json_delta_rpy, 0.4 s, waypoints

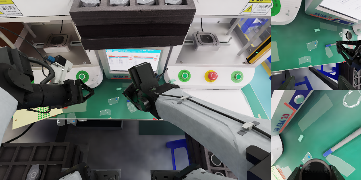R 311 20 70, 46 33 -82, -50 -67 -55, 46. L 258 178 172, 46 -41 -79, 1 -89 46, 66. Camera 55 4 548, 51 0 -86, 1 -100 0

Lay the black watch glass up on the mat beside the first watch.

{"right": {"position": {"x": 28.8, "y": 4.9, "z": -14.7}, "rotation": {"roll": -22.5, "pitch": -8.0, "yaw": 6.7}, "grip": 0.42}, "left": {"position": {"x": -13.8, "y": 54.9, "z": 2.6}, "rotation": {"roll": 15.9, "pitch": 0.0, "yaw": 0.1}}}
